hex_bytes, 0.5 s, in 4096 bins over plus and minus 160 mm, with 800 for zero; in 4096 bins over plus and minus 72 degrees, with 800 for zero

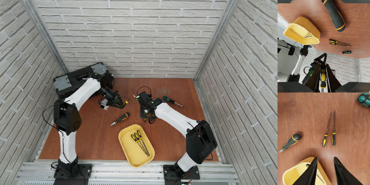R 65 764 416, -3 93 36, 100 4 -2, 39. L -98 707 443, 65 70 -28, 14 25 96, 15. Camera 888, 1 79 62, 100 -1 0

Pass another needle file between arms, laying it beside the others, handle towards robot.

9863DA3B988DB2A8C092F82C8B67797D97CB7D7FFF
